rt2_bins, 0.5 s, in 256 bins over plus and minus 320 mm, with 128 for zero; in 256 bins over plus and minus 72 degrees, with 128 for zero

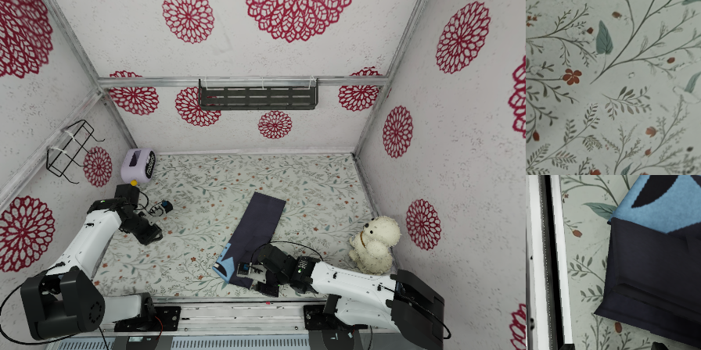R 96 -46 62, 8 59 -80, 99 -12 0, 41. L 245 311 117, 19 -15 -97, -68 -74 -2, 41. Camera -130 -67 875, 65 -1 -76, -1 -100 0

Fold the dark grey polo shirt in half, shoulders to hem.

0 128 128 128 128 128 128 140 128 128 128 127 128 128 140
